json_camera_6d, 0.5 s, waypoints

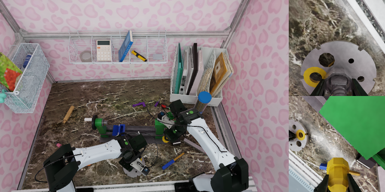R 121 210 859, -30 54 79, 73 -40 55, 28. L -55 362 892, 16 66 74, -62 65 -45, 39. Camera 979, 0 -57 -82
{"right": {"position": [0.121, 0.210, 0.859], "rotation": [-0.617, -0.737, 0.276, 0.729, -0.405, 0.552], "gripper": 0.028}, "left": {"position": [-0.055, 0.362, 0.892], "rotation": [0.772, 0.381, -0.509, -0.615, 0.650, -0.446], "gripper": 0.039}}

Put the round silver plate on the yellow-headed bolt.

{"right": {"position": [0.121, 0.210, 0.859], "rotation": [-0.616, -0.738, 0.275, 0.730, -0.404, 0.551], "gripper": 0.000}, "left": {"position": [-0.055, 0.365, 0.896], "rotation": [0.772, 0.382, -0.508, -0.615, 0.650, -0.446], "gripper": 0.060}}
